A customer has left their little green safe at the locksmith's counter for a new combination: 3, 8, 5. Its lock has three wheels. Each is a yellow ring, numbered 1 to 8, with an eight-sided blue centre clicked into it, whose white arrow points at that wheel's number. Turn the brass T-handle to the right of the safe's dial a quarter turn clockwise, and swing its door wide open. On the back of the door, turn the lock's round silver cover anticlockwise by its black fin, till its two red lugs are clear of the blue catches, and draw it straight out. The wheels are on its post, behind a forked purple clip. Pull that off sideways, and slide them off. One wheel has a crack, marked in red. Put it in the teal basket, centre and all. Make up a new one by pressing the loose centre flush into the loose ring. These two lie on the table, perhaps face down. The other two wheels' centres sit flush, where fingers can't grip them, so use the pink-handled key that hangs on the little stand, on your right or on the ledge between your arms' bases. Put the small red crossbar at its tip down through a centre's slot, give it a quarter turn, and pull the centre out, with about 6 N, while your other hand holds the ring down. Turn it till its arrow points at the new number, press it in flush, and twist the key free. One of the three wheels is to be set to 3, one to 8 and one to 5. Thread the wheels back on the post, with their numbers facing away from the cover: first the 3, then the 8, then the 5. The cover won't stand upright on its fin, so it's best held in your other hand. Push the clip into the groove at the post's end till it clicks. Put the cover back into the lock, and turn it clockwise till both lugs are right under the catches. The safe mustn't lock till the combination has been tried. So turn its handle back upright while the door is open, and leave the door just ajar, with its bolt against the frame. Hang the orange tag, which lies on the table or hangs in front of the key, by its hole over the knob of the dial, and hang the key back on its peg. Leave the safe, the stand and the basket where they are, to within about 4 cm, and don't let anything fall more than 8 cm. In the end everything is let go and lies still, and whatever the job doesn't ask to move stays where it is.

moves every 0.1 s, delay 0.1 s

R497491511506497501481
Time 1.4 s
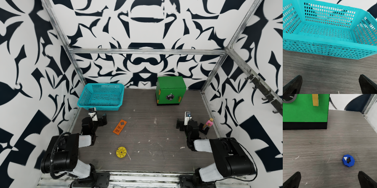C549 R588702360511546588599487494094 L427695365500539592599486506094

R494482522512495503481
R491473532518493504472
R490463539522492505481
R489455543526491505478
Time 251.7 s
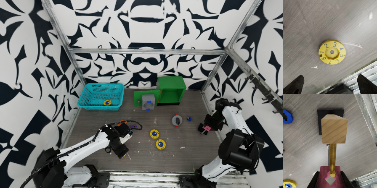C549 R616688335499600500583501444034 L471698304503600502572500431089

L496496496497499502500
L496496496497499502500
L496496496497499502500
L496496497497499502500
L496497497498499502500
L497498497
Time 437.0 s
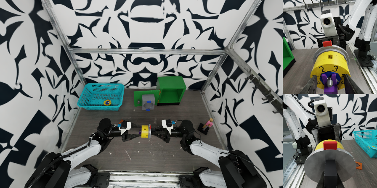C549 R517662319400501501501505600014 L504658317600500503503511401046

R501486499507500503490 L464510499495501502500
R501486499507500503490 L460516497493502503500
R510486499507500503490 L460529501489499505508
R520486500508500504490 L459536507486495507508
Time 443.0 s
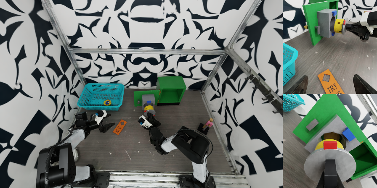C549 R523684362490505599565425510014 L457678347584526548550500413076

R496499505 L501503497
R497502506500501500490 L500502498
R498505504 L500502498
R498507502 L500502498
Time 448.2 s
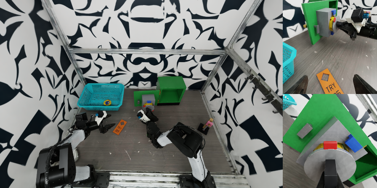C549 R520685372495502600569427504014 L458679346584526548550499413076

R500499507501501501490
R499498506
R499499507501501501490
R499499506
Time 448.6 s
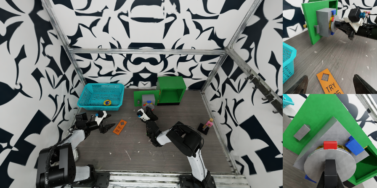C549 R520684374496501600569428503014 L458679346584526548550499413076

R500500507
R500500507501501501490
R499500507
R499500507
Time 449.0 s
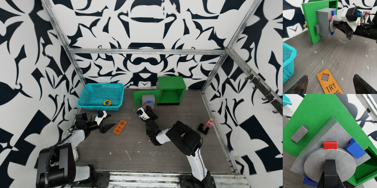C549 R520684376498500600570428502014 L458679346584526548550499413076

R499500506501501501490
R499500506
R499500505
R501500503
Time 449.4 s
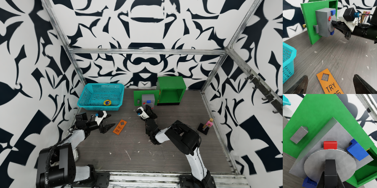C549 R520684378498500600570429501014 L458679346584526548550499413076

R501500502
R501500502
R501500502
R501500502
R501500502
R501500502
R501500502
R501500502
R501500502
R500500500
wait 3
R500500500499500502490
R500500501498499504490
R500500501498499506490
R500500501497499507490
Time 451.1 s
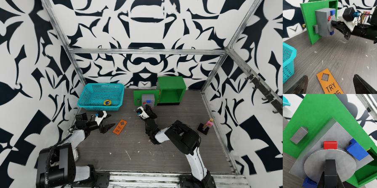C549 R520684378498500600572431501014 L458679346584526548550499413076

R500500501496499508490
R501500501496499508490
R501500501495499507490
R501500501495498507490
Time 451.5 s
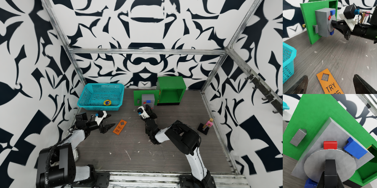C549 R520685378498500600578437502014 L458679346584526548550499413076

R501500501494498506490
R501500501494498506490
R501500501495498504490
R502500501496498502490
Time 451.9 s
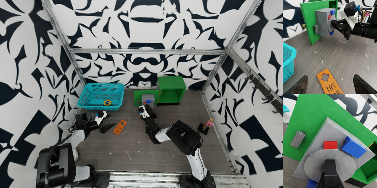C549 R519685378498503600582443503014 L458679346584526548550499413076

R502500501497498501490
R502500501497498500490
R502500501497498499490
R502500501497498499490
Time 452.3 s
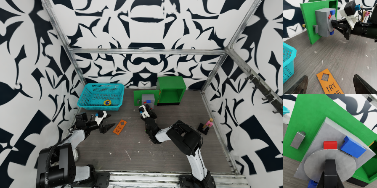C549 R519685378498503600583444504014 L458679346584526548550499413076

R502500501497498499490
R502500501497498499490
R502500501497498499490
R502500501497498499490
R502500501497498499490
R502500501497498499490
R502500501497498505490
R501500501497498511490
R501500501497498516490
R501500500497498519490
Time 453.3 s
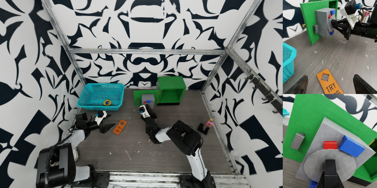C549 R519685378497503600587451504014 L458679346584526548550499413076

R501500500497498520490
R501500500497498521490
R501500500497498520490
R501500500497498520490
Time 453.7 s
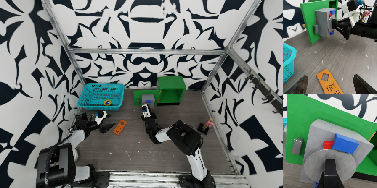C549 R519685378497503600595469504014 L458679346584526548550499413076

R501500500497498519490
R502500500497498519490
R502500499497498518490
R502500499497498518490
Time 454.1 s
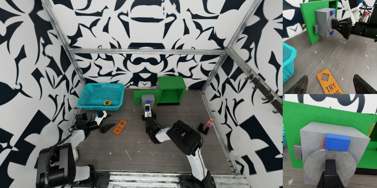C549 R518685378496503600599487504014 L458679346584526548550499413076

R502500499497499513490
R502500499498499508490
R503500499498499504490
R503500499
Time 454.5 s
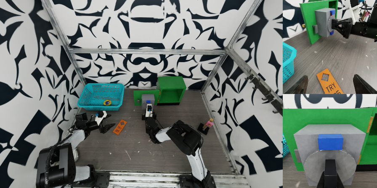C549 R518686378496503600600497504014 L458679346584526548550499413076

R503500499
R503500499
R503500499
R503500499
R503500499
R503500499
R503500499
R503500499
R504499497499496501506
R506499495500493500500
R512499490500485500500
R517499486500480500500
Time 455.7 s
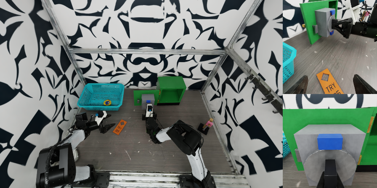C549 R519686378491502600600498510014 L458679346584526548550499413076

R521499484499476500500
R521499485499475500500
R522499486499475500500
R522499487499475500500
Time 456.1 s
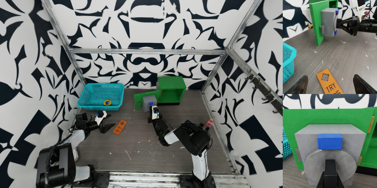C549 R524686373466503594594498534014 L458679346584526548550499413076

R523499489499475500500
R524499490499475501500
R524499491499475501500
R524498493498475501500
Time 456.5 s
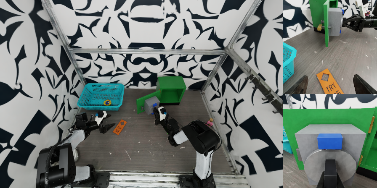C549 R531686370443502582582498557014 L458679346584526548550499413076

R524498495498475500500
R524498496498476500500
R516498497498483500500
R512498499498485501500
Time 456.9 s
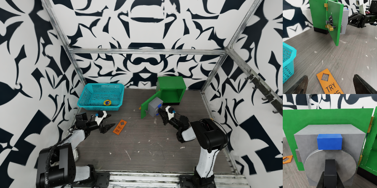C549 R540686369425503566566498575014 L458679346584526548550499413076

R510498500498486501500
R511498500498485501500
R507498499498489501500
R505497499498491501500
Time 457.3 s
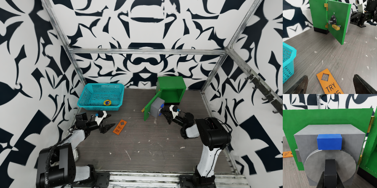C549 R543685370417502556555498583014 L458679346584526548550499413076

R504498499498492501500
R505498500498491501500
R506498500498490501500
R506498500498490501500
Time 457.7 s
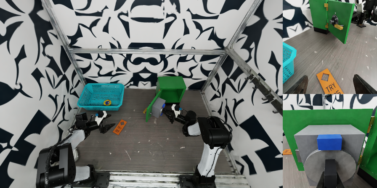C549 R545685370413502549549498587014 L458679346584526548550499413076

R504498499498492501500
R501498498497495501500
R498498498497497501500
R497498498497498501500
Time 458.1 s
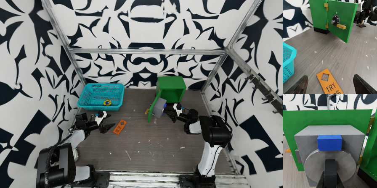C549 R547685370410502544544498590014 L458679346584526548550499413076

R497498498497498501500
R498498498497498501500
R498498498497499501500
R498498498
R497498498
R497498498497499501500
R497498498497498501500
R497498497497498501522
R497498498497498501522
R497501496496499500513
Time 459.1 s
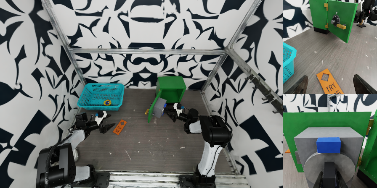C549 R547683372410500544544496590035 L458679346584526548550499413076

R497508493494499500500
R497510492493499500500
R497510492493498500500
R509512487492498500500
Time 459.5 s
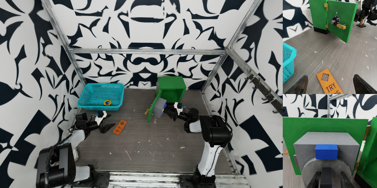C549 R547682372410499544544494590035 L458679346584526548550499413076

R521513482492498499500
R525508477491498499495
R521501471491498500495
R503484468492497500476
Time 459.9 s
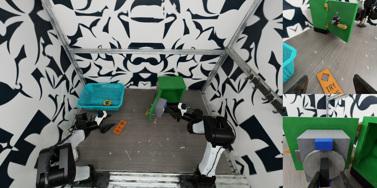C549 R556680370411499546546494589031 L458679346584526548550499413076

R489472466492496500479
R477466466490496500480
R471467467488496500491
R465482474479501492500
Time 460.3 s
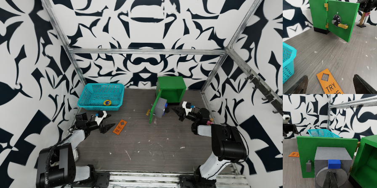C549 R553661362410496543543486589000 L458679346584526548550499413076

R463497482471508484500
R459509491466514474500
R457519495461518466500
R453527494457521459500
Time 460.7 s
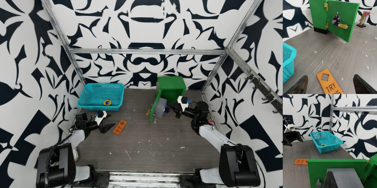C549 R541648361412508548547491588000 L458679346584526548550499413076

R452529490455523452500
R453529485454524447500
R457533483453525443500
R464549486458520449500
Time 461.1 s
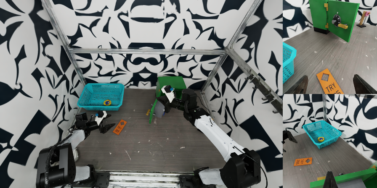C549 R524639365425537555558496582000 L458679346584526548550499413076

R471561486463515456500
R482569485471509466500
R496570486477505475500
R508566487482504482500
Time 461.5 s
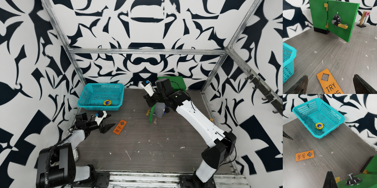C549 R510648366444567549564497577000 L458679346584526548550499413076

R506554488488502488500
R505550485491500491500
R504553484491499493500
R503541484492498494500
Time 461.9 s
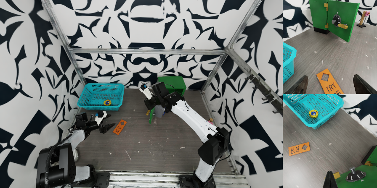C549 R511660367451573547567497575000 L458679346584526548550499413076

R502527484494498495500
R501517485495497496500
R502518484494497496500
R503520482493497495500
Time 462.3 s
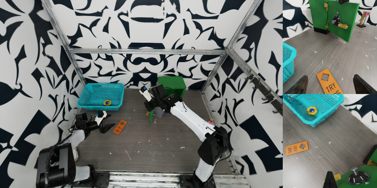C549 R511661368450572548567496574000 L458679346584526548550499413076

R504521481493497494500
R504522481493497494500
R504522481493498494500
R504522481492498494500
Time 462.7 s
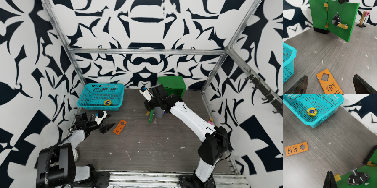C549 R511661369450572548567496574000 L458679346584526548550499413076

R505521480492497494500
R504521480492497494500
R504521480492497494500
R505521480492497494500
R505521480492497494500
R505521480492497494500
R505521480492497494500
R505521480492497494500
R504518481493498495500
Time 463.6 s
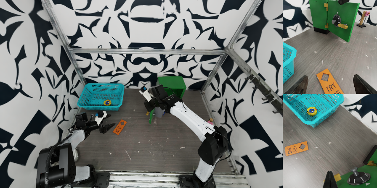C549 R511663367451574547567497574000 L458679346584526548550499413076

R503512485495498496500
R502504490497498498500
R502499494
R503499494
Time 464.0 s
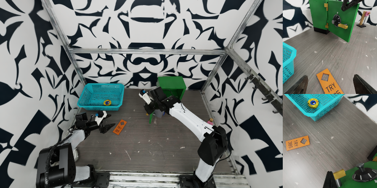C549 R511667365452577543566498575000 L458679346584526548550499413076

R503499494
R503499494
R503499495
R510499491499500499500
R516499488499501499500
R522500485
R525500486499502499500
R531501488499505499500
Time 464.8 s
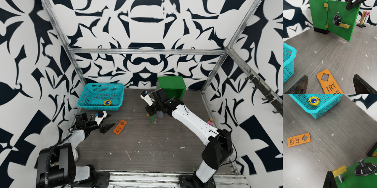C549 R516666360453577544566498575000 L458679346584526548550499413076

R536502488499507499500
R542502488499509499500
R547503489499511499500
R551503493499514499500
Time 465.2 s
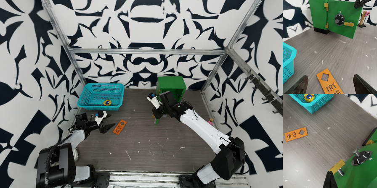C549 R528665356456576547571498570000 L458679346584526548550499413076

R554504496499517499500
R555504501499519499500
R556504506499521499500
R556503512499523499500
